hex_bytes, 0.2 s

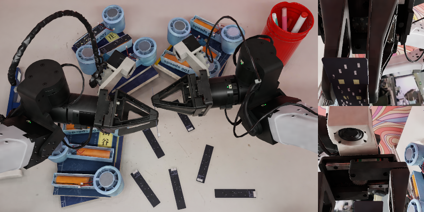R 5 502 258, -99 5 -14, 2 98 22, 19. L -10 500 220, 99 4 -12, 1 -97 -24, 74. Camera 711, 1 90 44, 100 -1 0

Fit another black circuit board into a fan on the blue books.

7FE8017FA806805805FFF8067FF80380080080034D
